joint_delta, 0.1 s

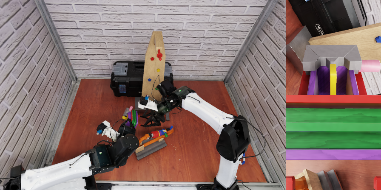R joints 36 109 98 -58 -46 -43, 281 44 199, -22 73 -64, 96 7 -25, 64. L joints -64 54 39 -18 -56 -96, 237 132 234, 95 -7 -31, 26 -40 88, 42. Camera -116 65 887, 63 -1 -78, 1 -100 1

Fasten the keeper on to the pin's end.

R507504501512479508490 L500500500500500500458
